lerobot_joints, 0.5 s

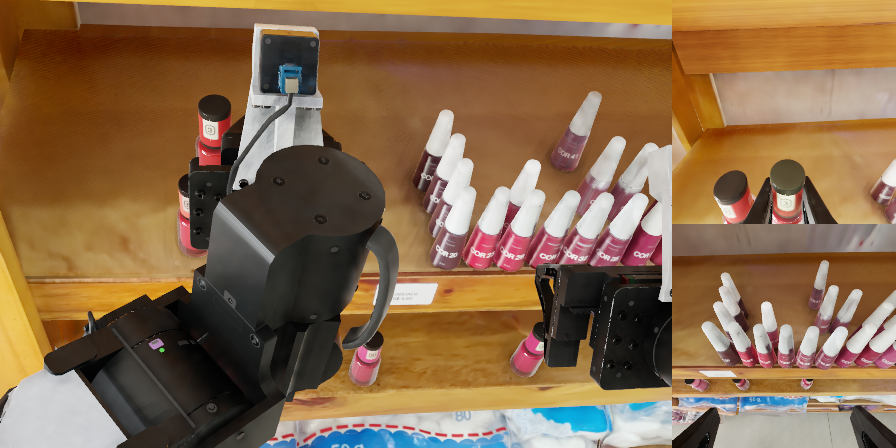R joints -18 51 65 -48 -16 -10, 276 -270 307, 84 2 -54, 1 -100 -1, 94. L joints -52 88 75 6 -52 -5, 374 -38 358, 100 -1 -8, -1 -100 -2, 21. Camera 0 -7 704, 63 -15 -77, -10 -99 11
{"right_j1.pos": -17.7, "right_j2.pos": 51.1, "right_j3.pos": 64.8, "right_j4.pos": -47.6, "right_j5.pos": -15.9, "right_j6.pos": -9.9, "right_grip.pos": 100, "left_j1.pos": -52.2, "left_j2.pos": 88.1, "left_j3.pos": 74.5, "left_j4.pos": 6.0, "left_j5.pos": -51.7, "left_j6.pos": -5.1, "left_grip.pos": 22}

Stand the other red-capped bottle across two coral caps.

{"right_j1.pos": -17.7, "right_j2.pos": 51.1, "right_j3.pos": 64.8, "right_j4.pos": -47.6, "right_j5.pos": -15.9, "right_j6.pos": -9.9, "right_grip.pos": 100, "left_j1.pos": -52.0, "left_j2.pos": 88.0, "left_j3.pos": 71.4, "left_j4.pos": 9.0, "left_j5.pos": -51.5, "left_j6.pos": -5.0, "left_grip.pos": 16}
